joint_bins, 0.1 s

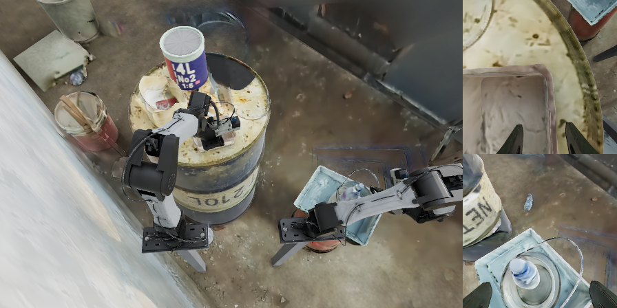R joints -85 142 75 -34 -54 -103, 164 -554 790, 80 18 -58, 21 -98 -1, 91. L joints -17 97 57 -30 19 58, 329 62 933, 22 -41 -89, -96 -23 -13, 43. Camera -198 48 1816, 46 -3 -89, -6 -100 -1

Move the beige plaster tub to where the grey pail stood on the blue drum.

128 128 128 128 128 128 255 128 127 128 128 128 128 106
